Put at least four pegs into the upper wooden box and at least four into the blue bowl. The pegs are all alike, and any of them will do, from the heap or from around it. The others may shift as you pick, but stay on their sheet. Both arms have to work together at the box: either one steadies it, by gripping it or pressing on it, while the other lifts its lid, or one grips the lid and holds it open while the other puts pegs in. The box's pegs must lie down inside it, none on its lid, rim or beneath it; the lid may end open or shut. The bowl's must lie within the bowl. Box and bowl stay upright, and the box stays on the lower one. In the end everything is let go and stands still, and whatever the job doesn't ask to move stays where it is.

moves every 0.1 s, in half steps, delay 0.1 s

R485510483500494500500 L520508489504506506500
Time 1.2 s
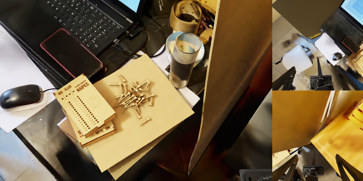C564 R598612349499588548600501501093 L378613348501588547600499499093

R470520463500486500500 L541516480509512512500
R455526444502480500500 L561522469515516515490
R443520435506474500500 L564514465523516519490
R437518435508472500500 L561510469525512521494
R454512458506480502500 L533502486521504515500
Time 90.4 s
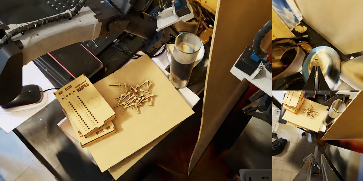C564 R552634309459587528557501582024 L530673372582557505508499400010

L506504496
L504504496
L504504496
L504504496
L504470498502500496500
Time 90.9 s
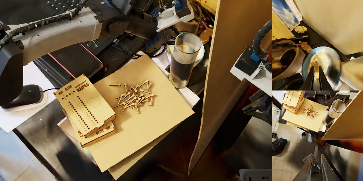C564 R552634309459587528557501582024 L531673371582557505507499400012

L502436500506500492500
L478412501504494492500
L454390502502488494500
L428388501498480498500
L418386506496474498500
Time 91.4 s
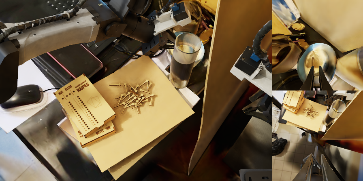C564 R552634309459587528557501582024 L528674369581559504507497400012

L411408516494468502500
L408434508486462509500
L410454494483456515500
L434460491487464513500
L451456486486460511500
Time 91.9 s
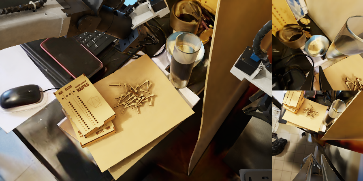C564 R552634309459587528557501582024 L512664365575565511523490403012

L465456486484456511500
L468464467481450513500
L474464457479446513500
L476464453479442515504
L478464453479440515500
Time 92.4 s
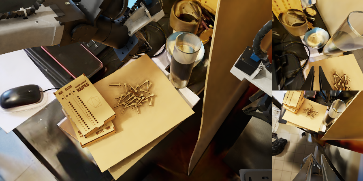C564 R552634309459587528557501582024 L509664358565573518544482412013

L476468455479438515500
L476466455479436515500
L478460457481436515500
L480452459483436513500
L482454459483436513505
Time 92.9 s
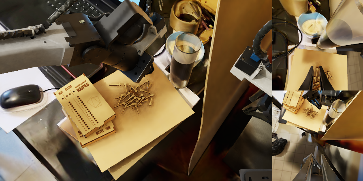C564 R552634309459587528557501582024 L509666346551583522567478429015

L476468457481434517505
L474482455479434519505
L470500455477436523500
L463510472483450523500
L463516480485454523500
